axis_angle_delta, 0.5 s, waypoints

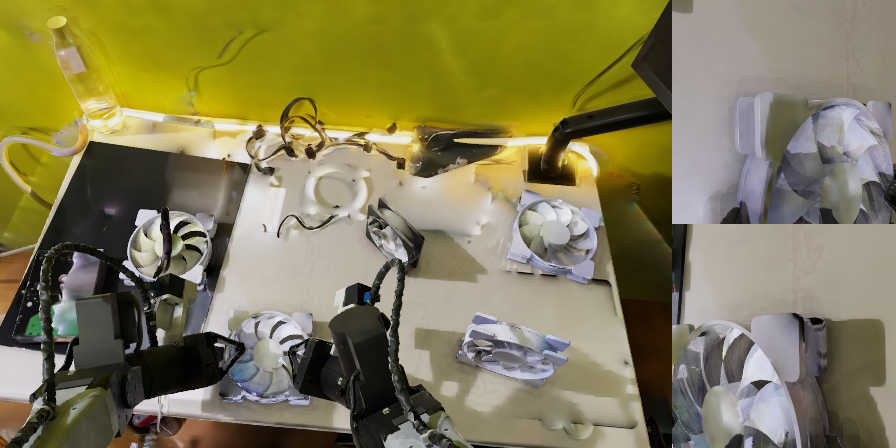R 265 142 29, 24 68 -69, 29 -73 -62, 38. L 227 243 30, 63 -35 -69, 28 -73 62, 37. Camera 71 11 754, 48 21 -85, 41 -91 0

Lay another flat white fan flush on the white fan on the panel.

right position: -0.6 1.4 4.5; rotation: 0.78 -0.06 0.62 4.9; gripper: 3.8
left position: 0.0 -1.1 3.5; rotation: -0.92 -0.32 -0.23 2.9; gripper: 3.8
